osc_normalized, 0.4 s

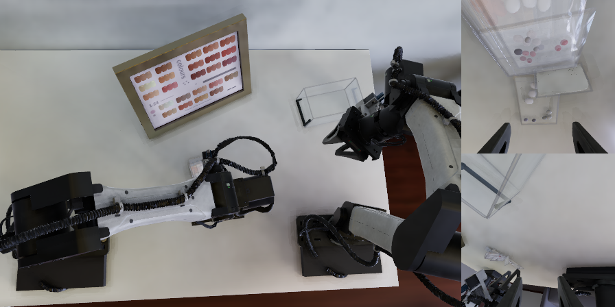R 180 -283 110, -8 43 -90, -58 -75 -31, 36. L 58 -25 35, -2 -1 -100, 12 -99 1, 63. Camera 2 1 867, 21 -8 -97, -4 -100 7

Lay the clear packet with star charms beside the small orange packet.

[-0.055, 0.183, -0.080, -0.119, -0.264, 0.307, 0.23, -0.002, 0.000, -0.092, 0.001, -0.004, -0.004, -0.31]
